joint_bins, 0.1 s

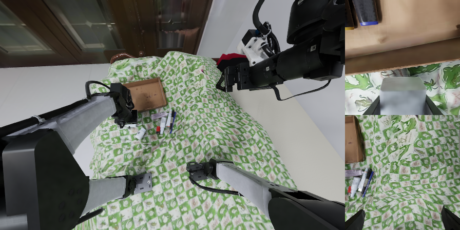R joints -13 78 99 -85 -6 -11, 278 -233 326, 46 1 -89, 0 -100 -1, 92. L joints -3 98 57 -45 -1 1, 302 179 45, 9 1 -100, -6 -100 -2, 46. Camera 89 17 568, 39 -13 -91, -15 -99 7

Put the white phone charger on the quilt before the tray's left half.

128 128 128 128 128 128 255 128 129 127 130 128 128 101
